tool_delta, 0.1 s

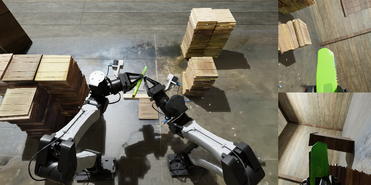R 25 564 422, -57 -19 80, -3 98 21, 0. L -3 557 424, 93 -2 37, 9 -96 -27, 30. Camera 875, -1 85 53, 100 1 0

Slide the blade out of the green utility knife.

R499492477503494502500 L502497499501502500470
